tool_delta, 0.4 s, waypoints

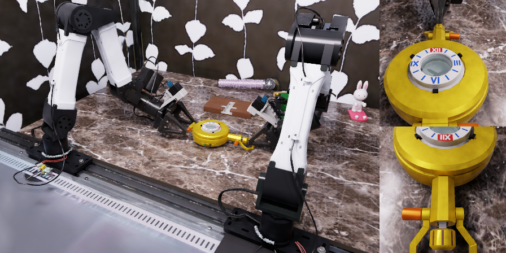R 180 503 828, -75 57 32, 39 -1 92, 0. L -13 490 900, 86 35 -37, -40 0 -92, 61. Camera 527, -1 48 88, 100 1 0

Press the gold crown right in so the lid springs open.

R500500501501500500500 L498498500501500499483
